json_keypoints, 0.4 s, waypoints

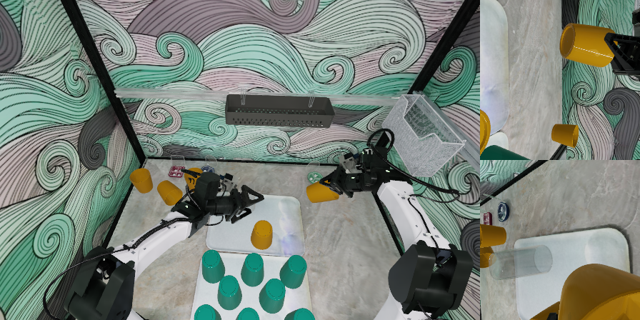R 466 -240 219, 48 58 -66, -7 -72 -69, 8. L 360 7 218, 30 -88 -36, -1 -38 93, 92. Camera -46 39 852, 69 3 -72, 5 -100 1
{"right": {"points": [407.7, -309.3, 297.8, 466.5, -229.7, 228.4, 464.6, -249.7, 209.4]}, "left": {"points": [323.8, 113.1, 261.4, 359.3, -14.1, 270.0, 360.2, 28.1, 166.7]}}

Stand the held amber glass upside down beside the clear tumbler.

{"right": {"points": [379.6, -283.3, 317.6, 428.9, -178.3, 285.1, 428.3, -185.7, 266.5]}, "left": {"points": [319.7, 126.6, 270.5, 359.3, 11.0, 321.9, 357.9, 15.3, 209.4]}}
